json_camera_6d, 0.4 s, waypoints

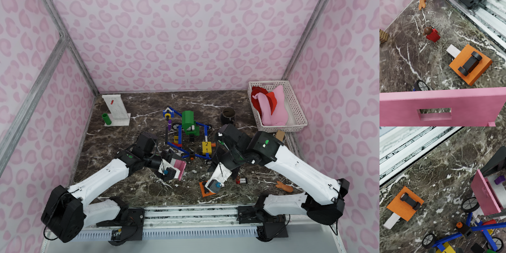R 81 162 750, -50 50 71, -75 -66 -7, 17. L -43 175 869, 86 31 41, -34 94 1, 72. Camera 986, 0 -55 -83
{"right": {"position": [0.081, 0.162, 0.750], "rotation": [-0.430, 0.568, -0.702, -0.751, -0.657, -0.071], "gripper": 0.017}, "left": {"position": [-0.043, 0.175, 0.869], "rotation": [0.381, 0.144, -0.913, -0.342, 0.940, 0.005], "gripper": 0.072}}

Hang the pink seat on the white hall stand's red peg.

{"right": {"position": [0.082, 0.162, 0.752], "rotation": [-0.439, 0.568, -0.696, -0.751, -0.657, -0.062], "gripper": 0.017}, "left": {"position": [-0.132, 0.123, 0.902], "rotation": [0.447, -0.162, -0.880, 0.189, 0.978, -0.084], "gripper": 0.031}}
